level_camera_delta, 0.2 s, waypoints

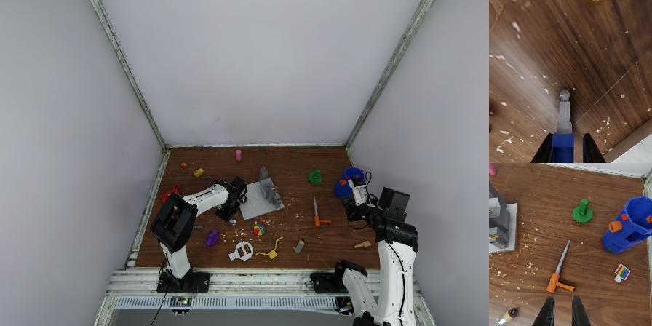R 374 670 359, -12 67 73, 99 0 16, 18. L -92 873 399, -6 100 4, 59 0 81, 28. Camera 910, -1 77 64, 100 2 0

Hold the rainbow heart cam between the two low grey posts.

R500500500500500500499 L499497498499500499501
